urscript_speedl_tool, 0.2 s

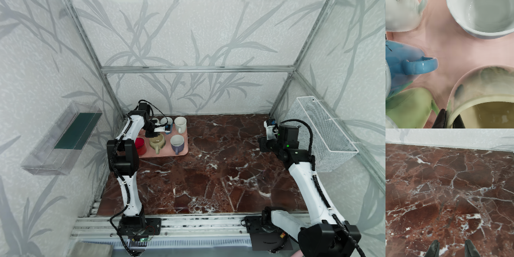R 348 646 465, -9 64 76, 99 0 11, 23. L -217 772 606, 27 92 28, -1 30 -96, 7. Camera 889, 0 77 64, 100 0 0

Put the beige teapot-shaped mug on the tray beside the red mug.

speedl(in_tool([0.000, 0.000, 0.000, 0.00, 0.00, 0.00]), a=5) # right
rq_move(192) # right
speedl(in_tool([-0.017, 0.035, 0.073, -0.02, 0.00, 0.04]), a=5) # left
rq_move(255) # left
